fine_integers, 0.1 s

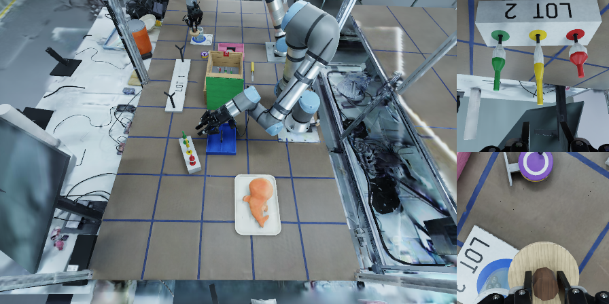R 699 -422 136, 0 0 -100, 86 51 0, 25. L 576 578 224, 81 32 -49, -37 93 0, 33. Camera 455 1131 1014, -2 -48 -87, -100 -1 3
69934,-42246,13624,15520,27280,36,2519,57553,57770,22427,-3923,20578,2240,3267

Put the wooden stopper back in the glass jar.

69518,-44723,13825,15506,27262,69,26,57553,57771,22427,-3923,20580,2239,3245
